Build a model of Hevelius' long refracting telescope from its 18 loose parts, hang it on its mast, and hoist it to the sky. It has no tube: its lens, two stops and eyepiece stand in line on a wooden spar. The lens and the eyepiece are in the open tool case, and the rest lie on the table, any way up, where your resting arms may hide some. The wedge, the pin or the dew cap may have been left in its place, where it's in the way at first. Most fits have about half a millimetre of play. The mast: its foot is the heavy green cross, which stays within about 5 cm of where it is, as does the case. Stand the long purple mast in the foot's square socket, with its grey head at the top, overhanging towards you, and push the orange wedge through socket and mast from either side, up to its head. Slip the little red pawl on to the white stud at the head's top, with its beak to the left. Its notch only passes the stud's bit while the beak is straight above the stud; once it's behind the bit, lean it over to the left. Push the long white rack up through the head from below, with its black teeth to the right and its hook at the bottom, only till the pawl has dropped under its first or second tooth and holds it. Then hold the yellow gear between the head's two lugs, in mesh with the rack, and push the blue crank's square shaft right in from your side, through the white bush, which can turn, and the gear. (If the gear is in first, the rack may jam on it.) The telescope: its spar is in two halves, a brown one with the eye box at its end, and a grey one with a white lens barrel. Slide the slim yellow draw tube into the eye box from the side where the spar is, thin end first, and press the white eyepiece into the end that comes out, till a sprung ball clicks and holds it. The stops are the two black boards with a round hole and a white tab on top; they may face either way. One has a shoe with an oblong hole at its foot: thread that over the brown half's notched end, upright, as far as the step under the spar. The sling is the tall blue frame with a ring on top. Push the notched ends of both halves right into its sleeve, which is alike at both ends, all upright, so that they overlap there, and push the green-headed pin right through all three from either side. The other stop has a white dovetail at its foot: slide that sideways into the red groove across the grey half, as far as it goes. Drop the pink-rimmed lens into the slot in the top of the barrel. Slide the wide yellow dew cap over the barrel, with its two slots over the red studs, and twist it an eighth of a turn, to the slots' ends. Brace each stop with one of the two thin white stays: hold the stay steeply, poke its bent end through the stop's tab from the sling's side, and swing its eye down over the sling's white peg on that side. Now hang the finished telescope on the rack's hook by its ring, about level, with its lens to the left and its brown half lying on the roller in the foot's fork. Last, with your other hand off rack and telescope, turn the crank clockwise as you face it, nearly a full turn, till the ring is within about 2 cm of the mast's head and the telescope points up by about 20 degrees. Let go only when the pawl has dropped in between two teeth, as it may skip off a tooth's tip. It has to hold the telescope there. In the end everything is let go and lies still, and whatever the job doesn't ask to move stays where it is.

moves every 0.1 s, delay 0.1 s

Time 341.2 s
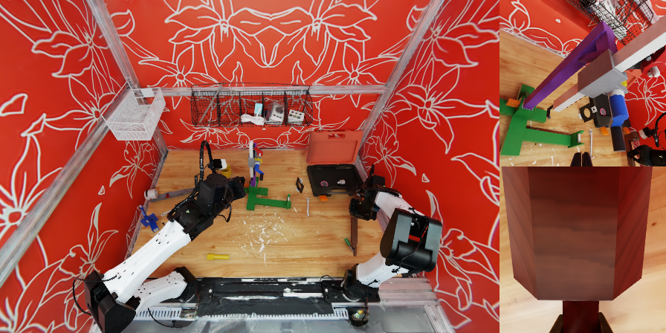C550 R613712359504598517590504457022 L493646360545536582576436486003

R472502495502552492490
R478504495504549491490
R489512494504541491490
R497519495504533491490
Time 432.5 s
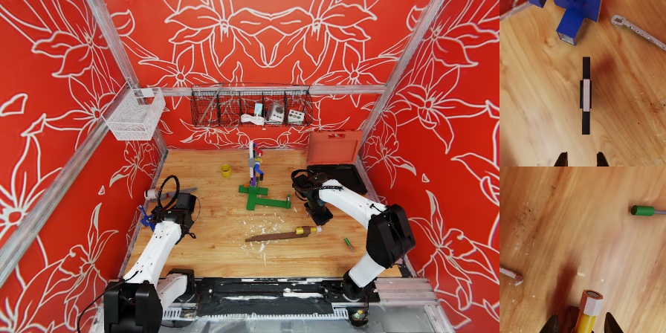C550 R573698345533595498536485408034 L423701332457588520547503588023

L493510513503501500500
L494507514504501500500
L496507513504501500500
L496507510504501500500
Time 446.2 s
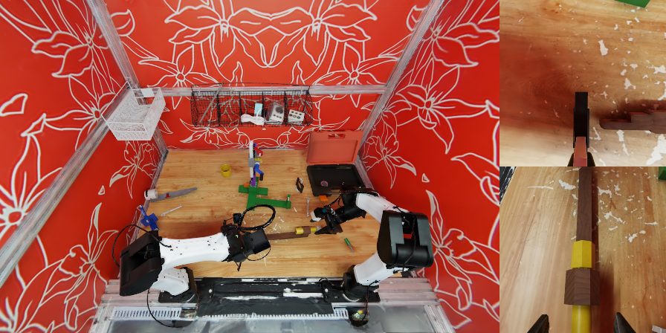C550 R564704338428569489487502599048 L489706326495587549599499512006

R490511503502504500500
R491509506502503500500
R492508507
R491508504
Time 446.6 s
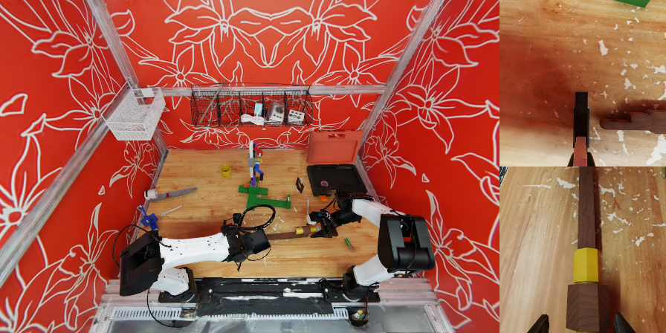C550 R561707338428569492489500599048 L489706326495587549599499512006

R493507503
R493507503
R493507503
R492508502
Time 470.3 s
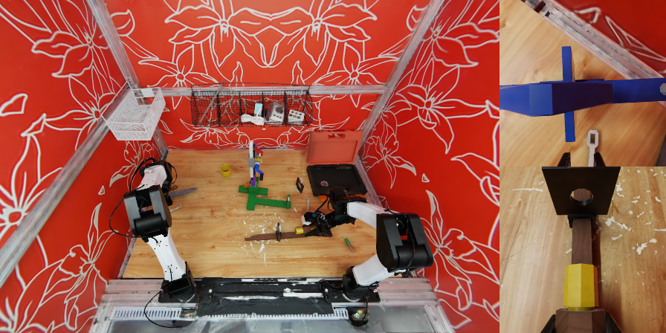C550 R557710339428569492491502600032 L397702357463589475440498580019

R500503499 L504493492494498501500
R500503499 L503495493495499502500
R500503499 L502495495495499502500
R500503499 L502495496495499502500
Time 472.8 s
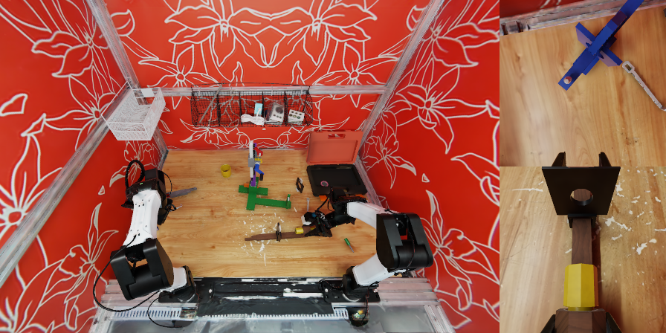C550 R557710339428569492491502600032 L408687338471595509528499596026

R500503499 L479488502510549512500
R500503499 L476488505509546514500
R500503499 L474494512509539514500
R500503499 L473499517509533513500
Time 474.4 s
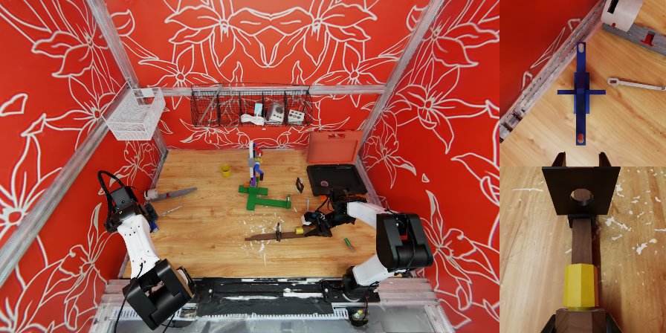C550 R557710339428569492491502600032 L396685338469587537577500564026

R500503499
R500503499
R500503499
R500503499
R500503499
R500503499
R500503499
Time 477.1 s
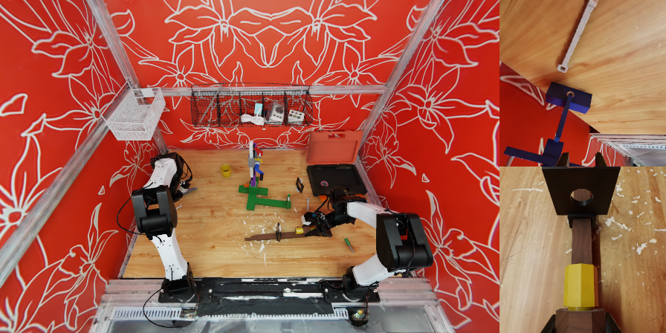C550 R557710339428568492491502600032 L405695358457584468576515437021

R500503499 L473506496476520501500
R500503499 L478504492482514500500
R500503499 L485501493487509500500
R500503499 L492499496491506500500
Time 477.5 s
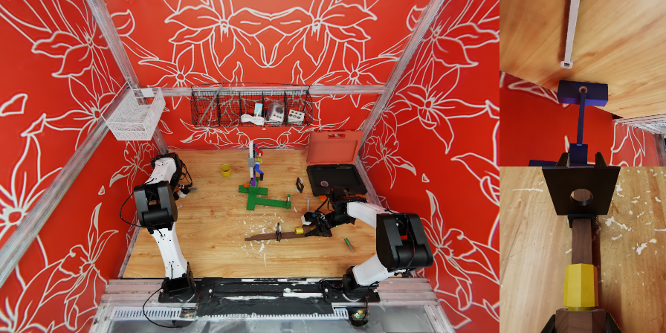C550 R557710339428568492491502600032 L399697358452579462566505425021

R500503499 L496500497493504500500
R500503499 L496501497493503500500
R500503499 L497501497494502500500
R500503499 L497500497495502500500
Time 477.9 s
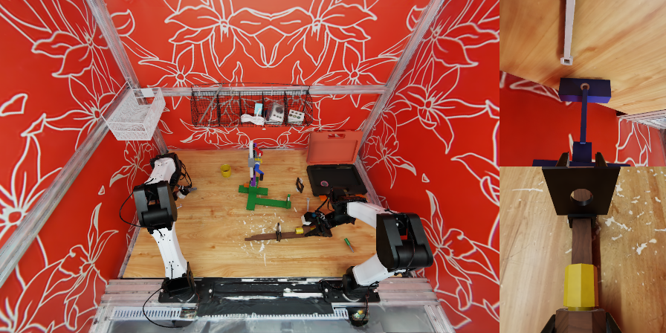C550 R557710339428568492491502600032 L398697358450578462564503423021

R500503499 L498499496496501500500
R500503499 L499498496
R500503499 L499498497
R500503499 L500499498
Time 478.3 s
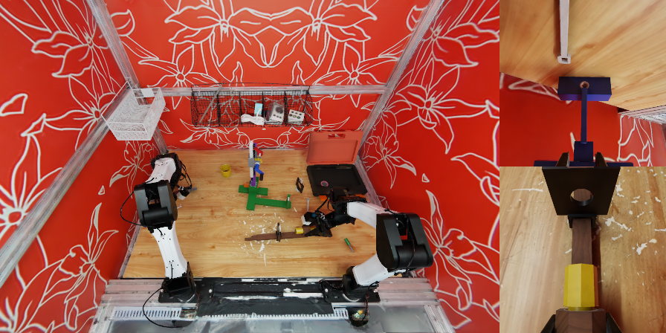C550 R557710339428568492491502600032 L398697357450577460563501422021

R500503499
R500503499
R500503499
R500503499
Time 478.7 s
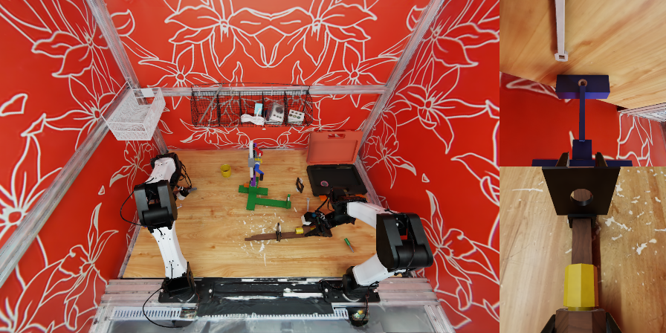C550 R557710339428568492491502600032 L398697357450576459563500422021

R500503499 L497505498
R500503499 L493510495
R500503499 L489516492500500501500
R500503499 L488519491
R500503499 L491513496
R500503499 L492510499503501501500
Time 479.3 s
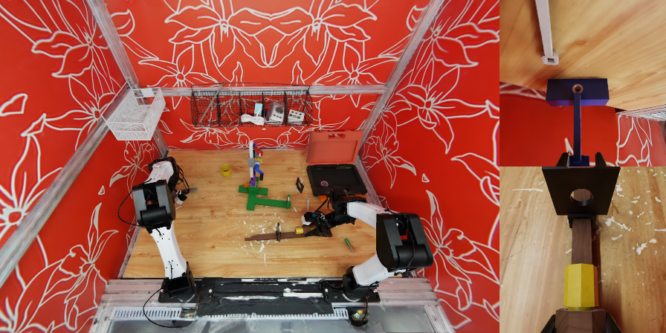C550 R557710339428568492491502600032 L395702353451575456564497423020

R500503499 L493508500503501501500
R500503499 L494509498
R500503499 L495507498
R500503499 L495507498503501501500
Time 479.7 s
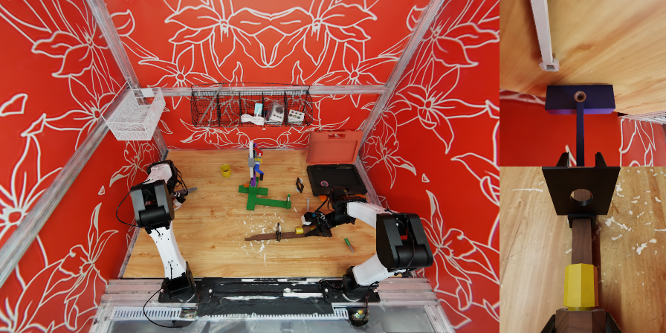C550 R557710339428568492491502600032 L393704352451575456564497423020

R500503499 L495507498503501501500
R500503499 L495507497503501501500
R500503499 L495504499503501501500
R500503499 L497501501503501501500
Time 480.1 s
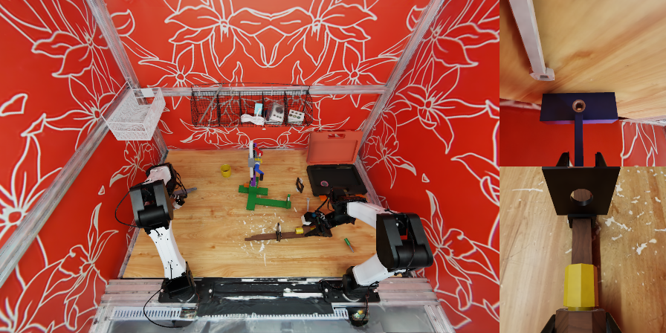C550 R557710339428568492491502600032 L391707351451575456564497423020

R500503499 L498499502504501501500
R500503499 L500498501503501501500
R500503499 L500498500503501501500
R500503499 L500498500
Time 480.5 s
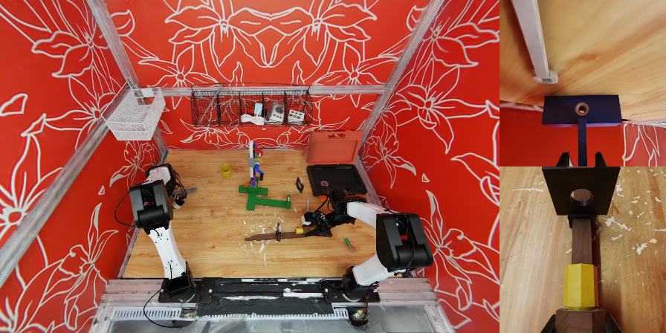C550 R557710339428568492491502600032 L391707351451575457564497423020

R500503499 L500498500
R500503499 L500496501503500501500
R500503499 L500495501503500501500
R500503499 L500496501
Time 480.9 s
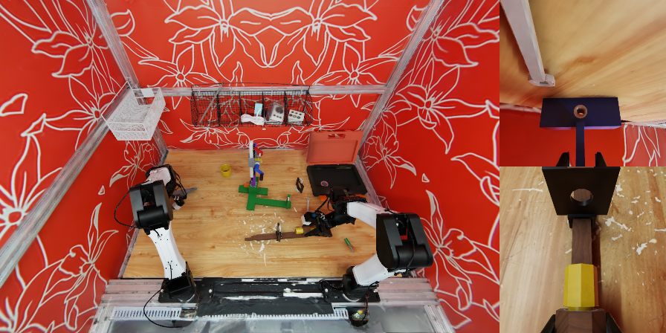C550 R557710339428568492491502600032 L391707351450576458563499423020

R500503499 L500498500
R500503499
R500503499
R500503499
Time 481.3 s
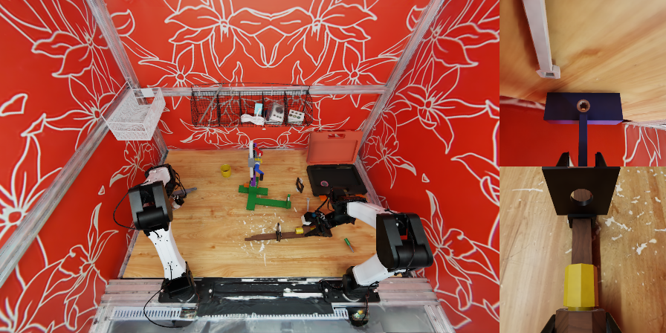C550 R557710339428568492491502600032 L391707351450576459563500423020

R500503499 L500501499
R500503499 L499502499
R500503499 L499502499
R500503499
R500503499
R500503499
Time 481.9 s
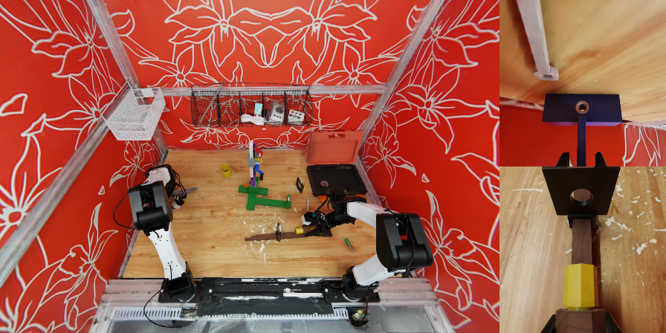C550 R557710339428568492491502600032 L391707351450576459563500423020

R500503499
R500503499
R500503499
R500503499
R500503499
R500503499
R500503499
R500503499
R500503499
R500503499 L500501500500500500480
R500503499 L500501500500500500480
R500503499 L500500500500500500495
R500503499 L500500500500500500495
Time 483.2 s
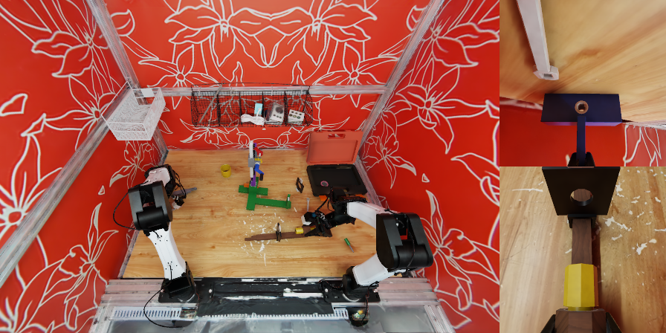C550 R557710339428568492491502600032 L391707351450576459563500423006

R500503499 L500500500500500500495
R500503499
R500503499
R500503499
R500503499
R500503499
R500503499
R500503499
R500503499
R500503499
R500503499
R500503499
R500503499
R500503499
R500503499 L505487503500502500495
R500503499 L509474505500505500495
R500503499 L529469512501515499495
R500503499 L547465519502525499495
R500503499 L565470521502534498495
R500503499 L572481516499538498495
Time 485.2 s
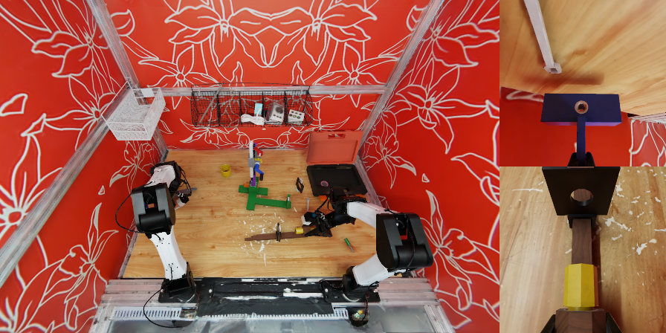C550 R557710339428568492491502600032 L402699357443577472546502411006

R500503499 L571492508498539498495
R500503499 L570497506499540498495
R500503499 L570497502501541499495
R500503499 L571495501502542499495
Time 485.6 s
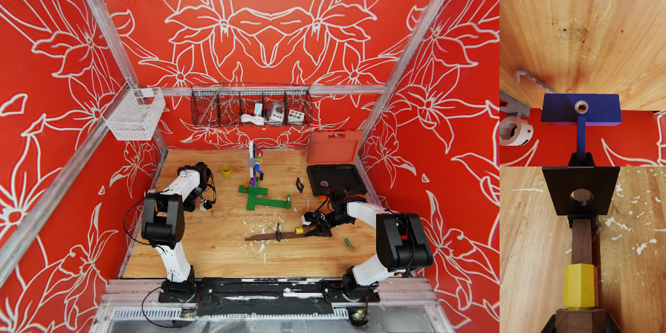C550 R557710339428568492491502600032 L426698357438578495504497400006

R500503499 L570496495503543499495
R500503499 L569498491503543499495
R500503499 L566500484502544499495
R500503499 L564501481503544499495
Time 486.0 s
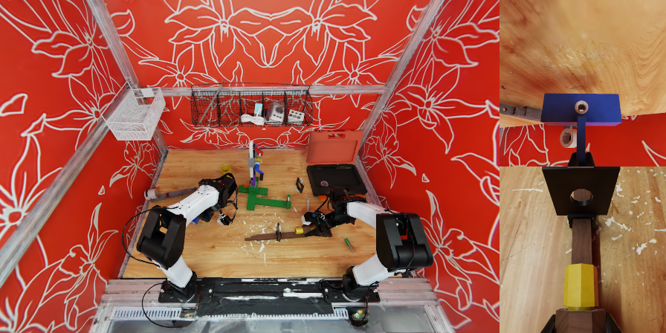C550 R557710339428568492491502600032 L449699352444579524458498409006

R500503499 L560502476503544500495
R500503499 L557503473503544500495
R500503499 L553504470504544500495
R500503499 L550505468504543499495
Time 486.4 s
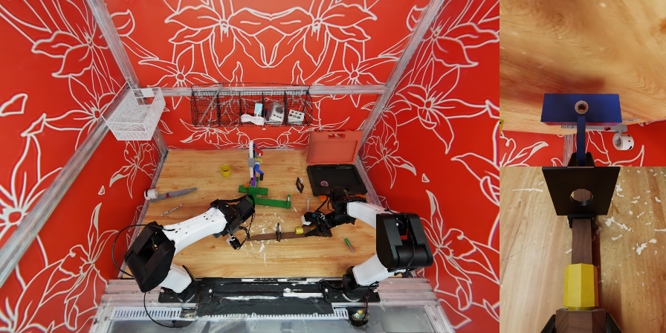C550 R557710339428568492491502600032 L466701341461579548420497440006

R500503499 L543505469504540499495
R500503499 L539505471504536499495
R500503499 L531504476504530499495
R500503499 L526503480504525499495
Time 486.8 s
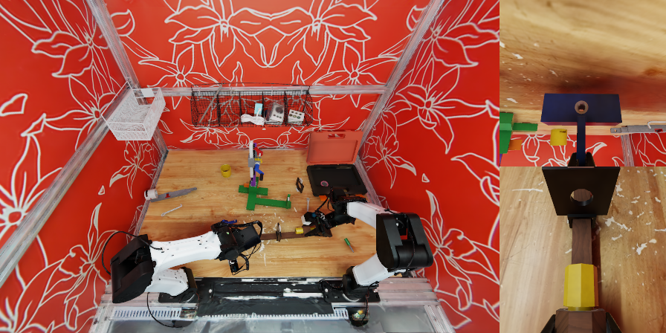C550 R557710339428568492491502600032 L477704329483578560403497477006

R500503499 L519500489503516498495
R500503499 L514497496503508497495
R500503499 L510496501502504497495
R500503499 L508496501502502497495
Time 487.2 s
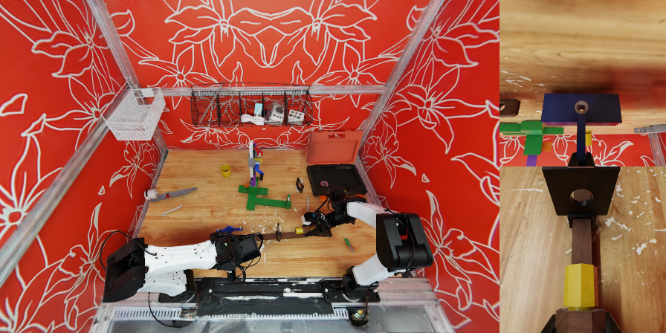C550 R557710339428568492491502600032 L480705327490577563401497489006

R500503499 L507497501502502498495
R500503499 L506497500502502498495
R500503499 L506497500
R500503499 L504498500
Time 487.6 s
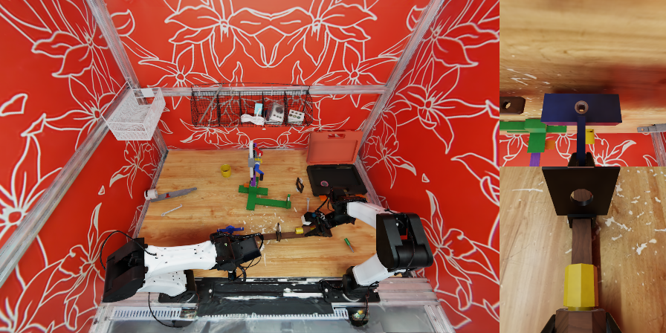C550 R557710339428568492491502600032 L481705327492577564400498490006

R500503499 L502499501
R500503499
R500503499
R500503499
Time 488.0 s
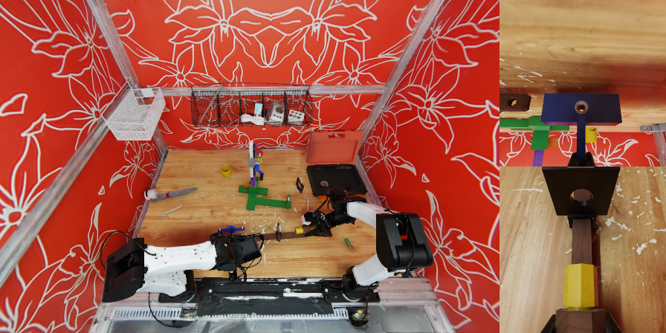C550 R557710339428568492491502600032 L481704327493576564400499491006

R500503499
R500503499 L501501501
R500503499 L503503502500499500495
R500503499 L506504502
R500503499 L508505501500500500495
R500503499 L508504500
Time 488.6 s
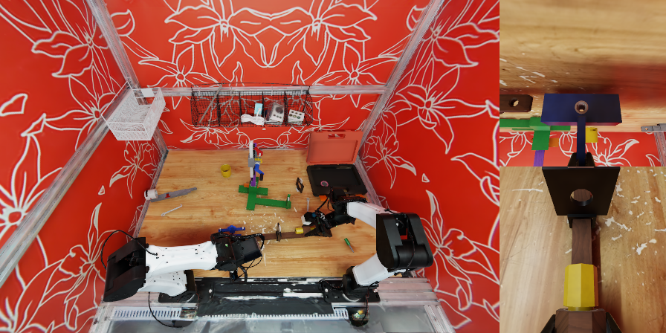C550 R557710339427568492491502600032 L482705327493576564400498491006

R500503499 L509501501
R500503499 L509500501
R500503499 L508500501
R500503499 L507498501
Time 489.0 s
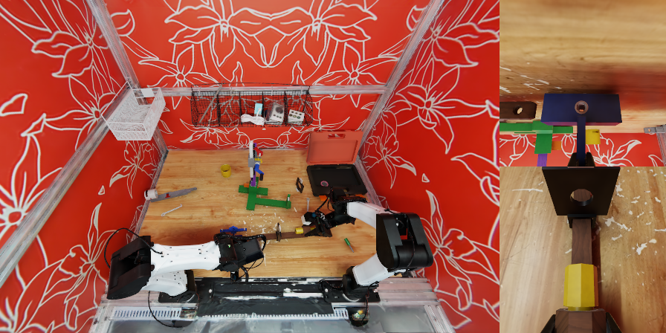C550 R557710339427568492491502600032 L483707327493576564400497492006

R500503499 L507497502
R500503499 L506497502500498497495
R500503499 L506497502500498497495
R500503499 L506497502
R500503499 L505497501
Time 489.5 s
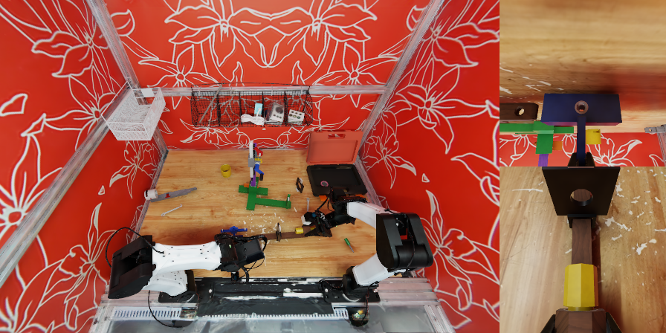C550 R557710339427568492491502600032 L484706327493576565400498492006

R500503499 L504498501
R500503499
R500503499
R500503499
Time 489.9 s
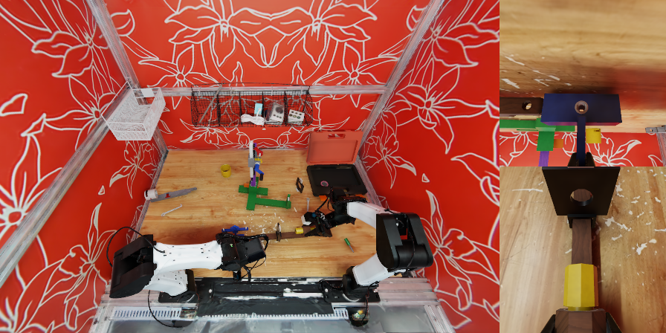C550 R557710339427568492491502600032 L485706328494576565400500491006

R500503499
R500503499
R500503499 L501500500
R500503499 L502500501
R500503499 L504500500
R500503499 L506501499
R500503499 L507500499
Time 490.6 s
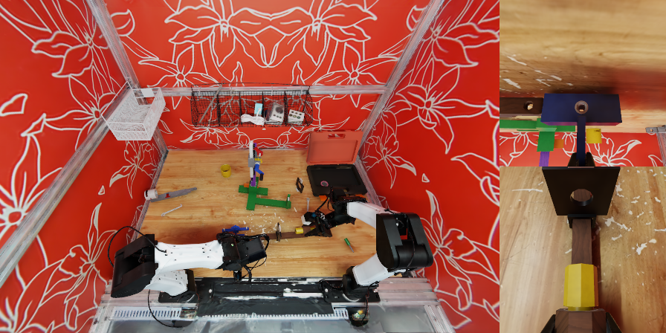C550 R557710339427568492491502600032 L486706328493576565400499491006

R500503499 L507500500
R500503499 L506499500
R501503499 L504499500
R501503499 L503499499
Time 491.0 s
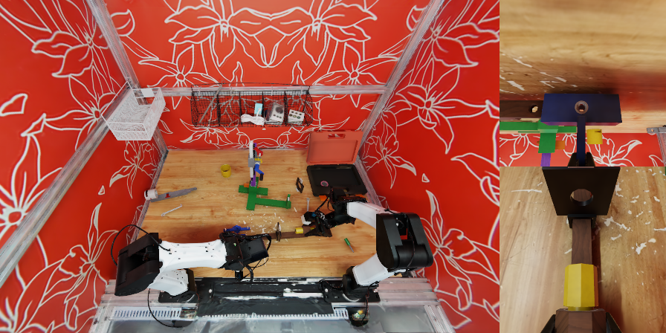C550 R557710339427568492492503600032 L487706328492576564400498490006

R500503499 L503499499
R500503498 L503499499
R501503499 L502499500
R501503498
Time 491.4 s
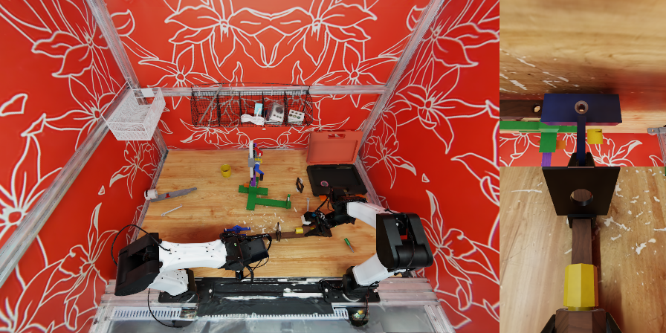C550 R557710339427568492492503600032 L487706328493576565400499490006

R501503498
R501503498
R501503498
R501503498
R501503498
R501503498
R501503499 L504500502
R501503498 L508499503499501499495
R501503498 L512499504
R501503498 L514500505499502499495
R501503498 L516500504
R502503498 L516500502
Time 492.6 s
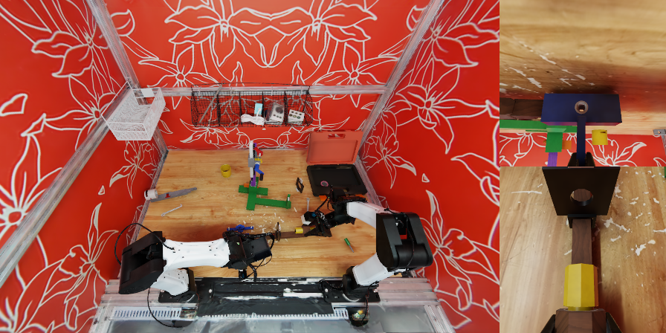C550 R557710339427568492492502600032 L491706329495577564400500492006

R502503498 L513500501
R502503498 L512500502
R502503498 L510500502
R502503498 L513499502
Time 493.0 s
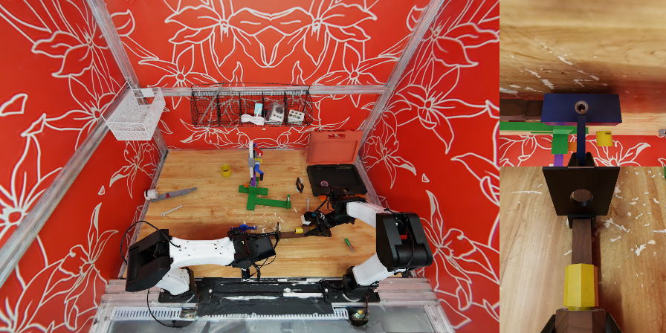C550 R556710339427568492492502600032 L493706329494577563400498492006

R502503498 L513499502
R502503498 L515499502501501497495
R502503498 L518499502501501496495
R502503498 L518499502501502496495
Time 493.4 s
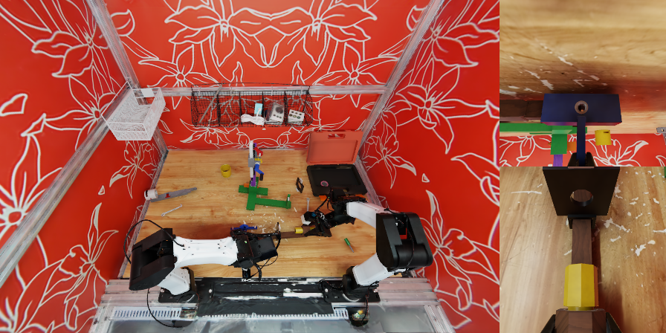C550 R556710339427568492492502600032 L494706329491577563400496491006

R502503498 L518499503500502496495
R502503498 L518499503500502495495
R502503498 L518499503500503495495
R502503498 L518499502500503495495
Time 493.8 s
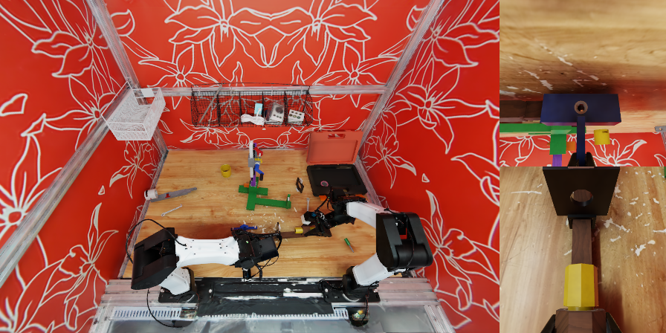C550 R556710339427568492492502600032 L494706329490577563401496490006

R502503498 L518499502500503495495
R502503498 L518499503500503495495
R502503498 L518499503500503495495
R502503498 L518499502500503495495
R502503498 L518499503500503495495
R502503498 L518499503500503495495
R502503498 L518499503500503495495
R502503498 L518499503500503495495
R502503498 L518499502500503495495
R501503498 L514499503500502494495
R501503498 L510498504500502493495
R501503498 L508498504500502493495
R500503498500499500490 L507498504500502493495
R500503498 L510498502501503493495
R499502498 L512498502501503494495
